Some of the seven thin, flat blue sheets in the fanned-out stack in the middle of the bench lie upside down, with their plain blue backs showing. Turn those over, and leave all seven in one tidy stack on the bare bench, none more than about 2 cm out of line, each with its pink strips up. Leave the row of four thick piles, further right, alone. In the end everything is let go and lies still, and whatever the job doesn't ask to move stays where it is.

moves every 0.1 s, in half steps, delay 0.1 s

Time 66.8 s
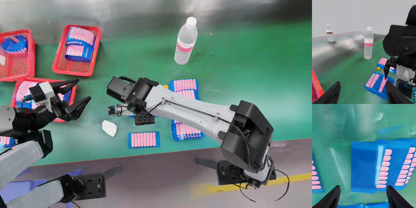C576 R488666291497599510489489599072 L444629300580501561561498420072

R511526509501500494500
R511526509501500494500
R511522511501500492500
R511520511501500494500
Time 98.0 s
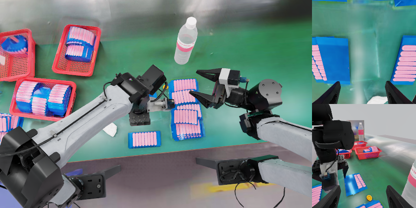C576 R528629306406501534534502594071 L486662290501600501507501400072

L482524560497510506500
L480526556497508506500
L484520541497508506500
L488522533497506506500
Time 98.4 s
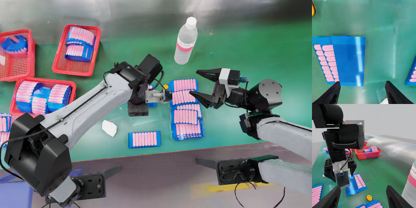C576 R528629306406501534534502594071 L485664297501600501505501400072

L487526525497506506500
L486530523495506506500
L486530523497504506500
L489528525498504504500
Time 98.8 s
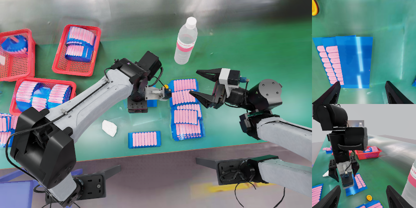C576 R528629306406501534534502594071 L484666300500600500503500400072

L491526527
L493526529
L493522525
L494518519
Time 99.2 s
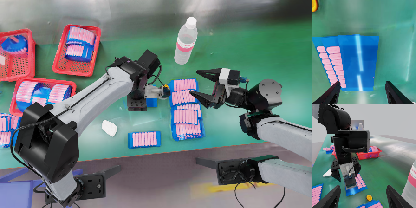C576 R528629306406501534534502594071 L483668302499600499503499400072

L494514515
L495514514
L495514514
L495512512
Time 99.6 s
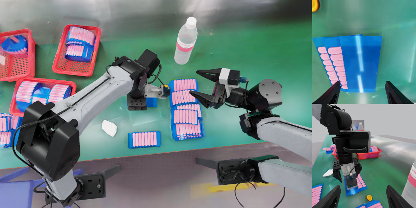C576 R528629306406501534534502594071 L483669302499600499503499400072

L495510510
L497510510
L495510510
L495510510
L495510508
L495510508
L495510508
L495510508
L495510508
L495510508
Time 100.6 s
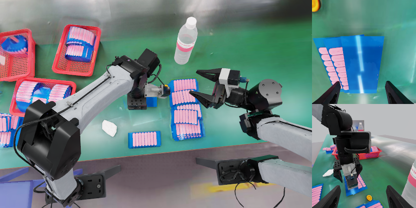C576 R528629306406501534534502594071 L483669303499600499502499400072

L495506506
L498502504
hold
hold
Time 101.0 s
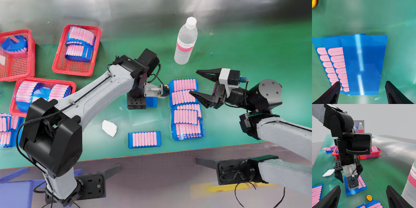C576 R528629306406501534534502594071 L483670304499600499502499400072

L500504502
L498508500500500498500
L498518500
L496526498
L497532492
L497534488
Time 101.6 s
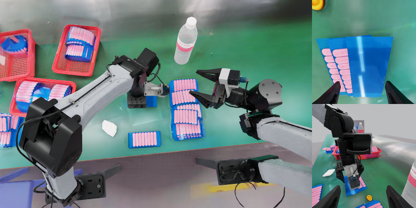C576 R528629306406501534534502594071 L483672305500600501502501400072

L497532490
L497528490
L497524490496500502495
L495526487496500502495
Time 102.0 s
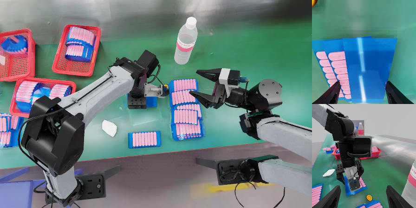C576 R528629306406501534534502594071 L483673305500600501502501400071

L496526485496500502491
L496526483494500501491
L496526481492500501491
L496524477492500501491
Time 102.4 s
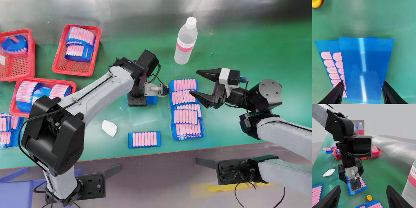C576 R528629306406501534534502594071 L483674306500600503502503400058

L497512476490500501491
L497502474490502501491
L495472473490502501495
L495442473490502501495
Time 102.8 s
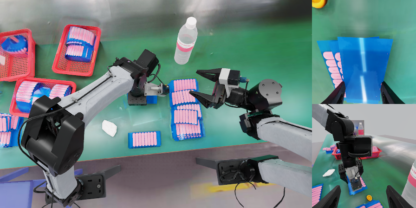C576 R528629306406501534534502594071 L483673306500600503502503400056

L497440476490500501495
L502430480496500481506
L502426480498500466500
L505420476499500452500
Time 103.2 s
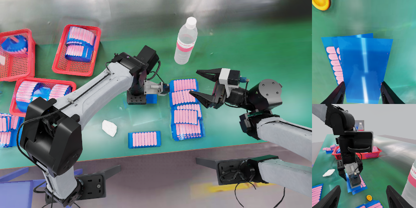C576 R528629306406501534534502594071 L482667305503600500502500400056

L510420481500500444500
L522428478500502440500
L529434477501504438500
R490500497500494500509 L533438475503504436500
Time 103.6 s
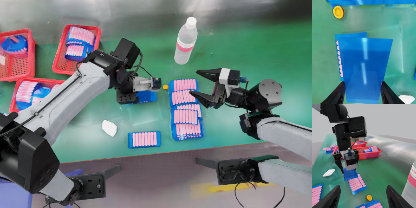C576 R528629306406501534534502594071 L481657303527596500505498400056

R481500492500486500509 L535436476505504434500
R471498487500480500505 L539436476505504434500
R466492482502478500500 L541434478507504432500
R460490476504474500500 L543436478507504432500
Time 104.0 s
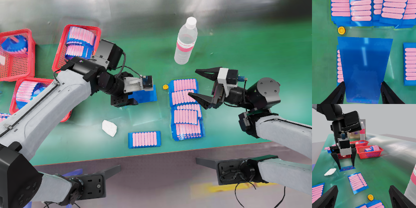C576 R527630306405502531531503595080 L482652301549587501506497400056

R459492473502474500500 L541436478507504432500
R457496473502474500500 L542436480509504431500
R455496473502474500500 L540436482507504430500
R451496473502474500500 L540436482507502430500
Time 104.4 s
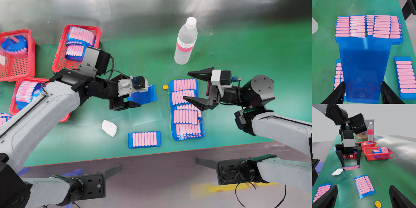C576 R521629302402501520520503598080 L486648298571571502506497400056

R451494473502474500500 L540434484508502428500
R446492474502474500500 L540436484510502429500
R442494474502474500500 L537434488512504429500
R440496478502476500500 L535434494513504431500
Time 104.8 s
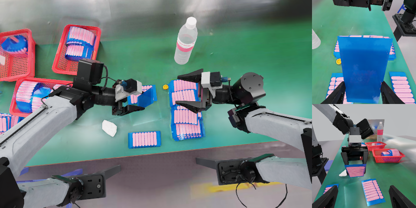C576 R514629299400501508508502600080 L489646295588548504507495400056

R444500480500478500500 L531432495515504437500
R453498485500482500500 L526436497514504445500
R461498490500488500500 L522444498513506455500
R467496492500492500500 L519452496510506463500
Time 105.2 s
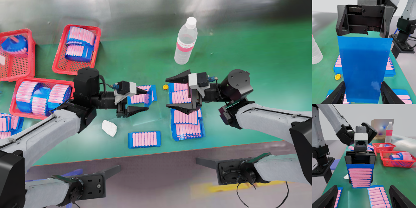C576 R505629296400501497497502600080 L493642295597522508509495401056

R469498493500494500500 L515456492511506469500
R472500495 L513462487511506473500
R472500499 L512468485508506477500
R474500501 L510472483508506479500
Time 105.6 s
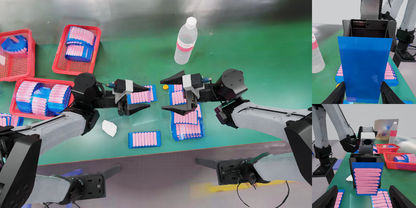C576 R502629294400501494494502600080 L494640297599510509510496401056

R472498501 L510474481508506481500
R478498502 L510476479508508485500
R484498502 L508478479505508488500
R489498505 L506480479505506492500
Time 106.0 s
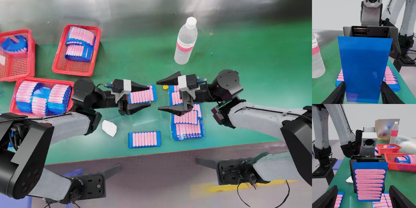C576 R500629294400501494494502600080 L495638297600503509509497400056

R489498505 L506486479505506494500
R490498503 L504492480502506496500
R490498503 L506494481500506498500
R490498503 L504496480500506498500
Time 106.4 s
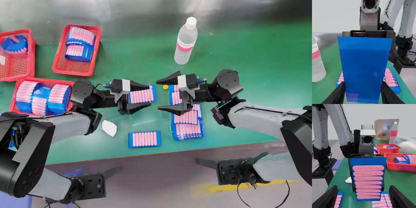C576 R500629294400501494494502600080 L495637297600502509509498400056

R492500503 L504496480
R492500501 L504496480
R490500501 L504496480
R490500501 L504496480
R492500501 L504496480
R492500501 L504496484
R492498501 L503494490
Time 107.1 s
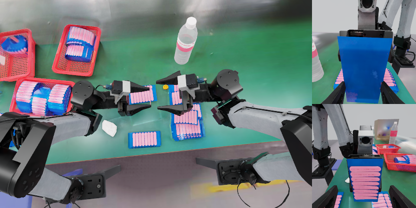C576 R500629295400501494494502600080 L495637295600502507507497400056

R492498501 L502494496
R490500501 L502496496
R492500501 L500496498
R490500501 L500496498
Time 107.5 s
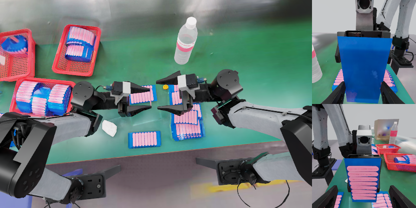C576 R500629295400501494494502600080 L495637294600501506506498400056

R492500501
R492498501
R490498501
R492498501
R492498501
R492500501
R492500501
R492500501
R482500500
R474500499
R476498499
R480500500
R480498502
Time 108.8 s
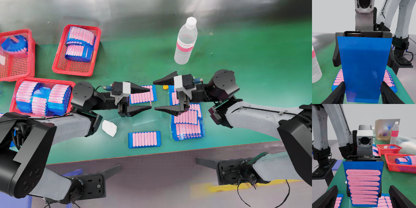C576 R497629294400501494494502600080 L495637294600501506506498400056

R478500500
R478500500
R478500500
R478500502
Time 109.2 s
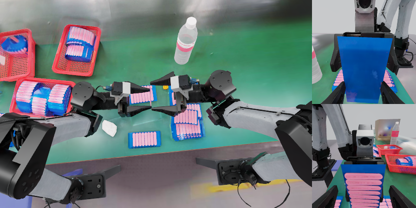C576 R494629294400501494494502600080 L495636294600501506506498400056

R482500502498500500495
R488500503498500500495
R492500501498500500491
R494500501500500500491
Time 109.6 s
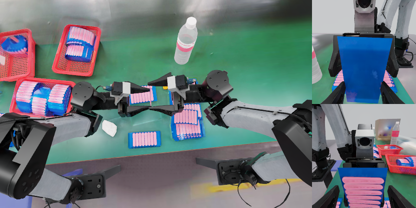C576 R493629294400501494494502600073 L495636294600501506506498400056

R494498501500500500491
R494498501500500500491
R494498501500500500491
R494498501500500500491
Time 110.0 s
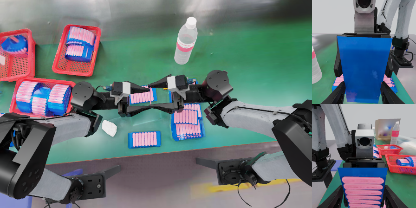C576 R493629294400501494494502600059 L495636294600501506506498400056

R494498501500500500491
R494500501500500500491
R494498501500500500491
R494498501500500500495
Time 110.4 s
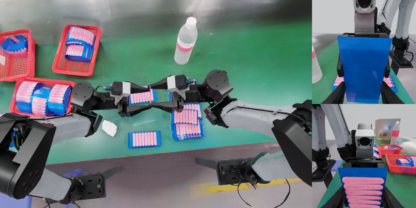C576 R493629294400501493493502600056 L495636294600501506506498400056

R496498500500500500495
R496498500500500500495
R496498500500500500506
R496498500
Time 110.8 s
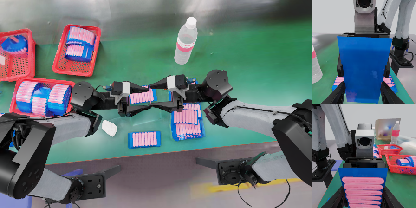C576 R493629294400501493493502600056 L495636294600501506506498400056

R496498500
R496498500
R496498500
R496498500
hold
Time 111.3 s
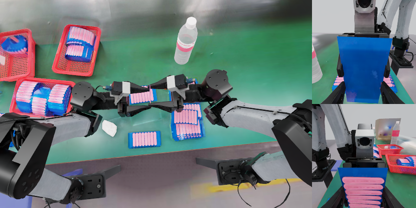C576 R493629294400501493493502600056 L495636294600501506507498400056

L502500500500500500517
L500500498500500500517
R502500500 L494500499500500500511
R510504501 L486500503
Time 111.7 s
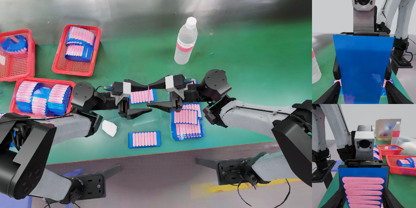C576 R492628294400501493493502600056 L496636294600501506506498400072

R534508500500502482500 L464502502498498516500
R557512498502502466500 L443506502497498532500
R562514484503500452500 L431512507495496546500
R559522478504498446500 L435532509490496555500
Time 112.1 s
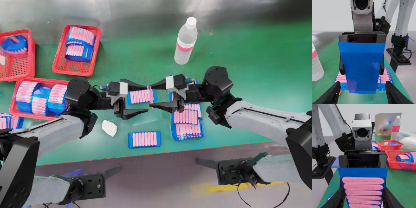C576 R496627294401511496496500600056 L491632294599508508507504400072

R540552460496496439500 L441564506479498564500
R531578451491498433500 L439574502474496572500
R519586438491498431500 L443570502478496576500
R507578432495498433500 L448566500480496578500
